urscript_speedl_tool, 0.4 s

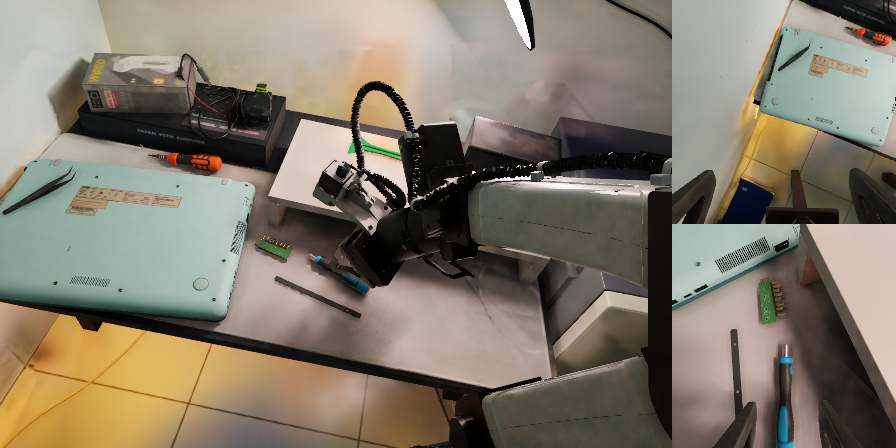R 66 501 384, -52 79 32, 53 1 85, 43. L -352 252 291, -12 89 44, 97 2 23, 94. Camera 553, 8 75 65, 99 -10 0

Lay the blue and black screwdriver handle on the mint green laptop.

speedl(in_tool([-0.028, 0.009, 0.043, -0.08, 0.07, -0.01]), a=5) # right
rq_move(150) # right
speedl(in_tool([0.000, 0.000, 0.000, 0.00, 0.00, 0.00]), a=5) # left
rq_move(0) # left
